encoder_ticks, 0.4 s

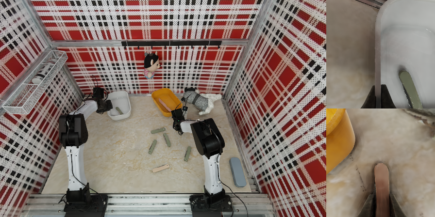R joints 19 121 70 -3 26 30, 484 -208 14, 63 -22 -74, -31 -95 1, 22. L joints 1 136 109 -29 -1 -16, 587 326 55, 54 3 -84, 27 -95 14, 5. Camera -120 -73 902, 64 0 -77, 0 -100 0
2269,3429,2845,2014,2343,2384,22,2064,3592,3284,1713,2034,1861,5

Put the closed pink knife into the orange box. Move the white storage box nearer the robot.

2270,3346,2895,1883,2349,2389,9,2066,3547,3339,1608,2040,1873,0
